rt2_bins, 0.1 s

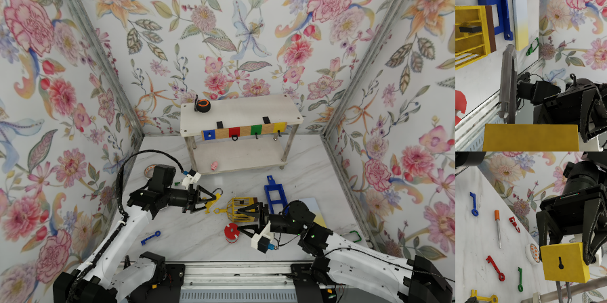R 127 -7 231, 13 99 -8, 52 0 85, 67. L 192 98 236, 6 -92 -38, 2 -38 93, 54. Camera -110 31 878, 64 1 -77, 0 -100 -1

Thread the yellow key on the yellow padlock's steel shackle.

0 126 132 128 124 138 118 77 135 135 132 136 121 125 217
